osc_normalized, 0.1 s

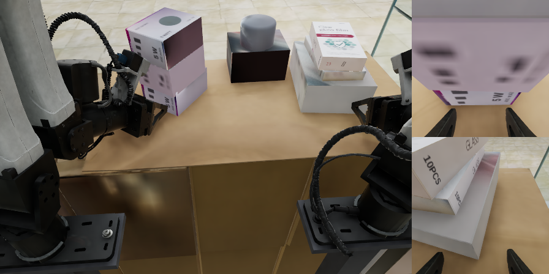R 237 -340 34, 91 17 -39, 16 -99 -6, 71. L 283 108 30, 73 -55 -40, -60 -80 0, 56. Camera -206 10 409, 71 -2 -70, -6 -100 -3

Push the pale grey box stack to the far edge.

[-0.063, 0.037, 0.002, 0.015, 0.035, 0.016, -0.51, 0.016, -0.007, -0.004, -0.026, -0.015, -0.007, -0.19]
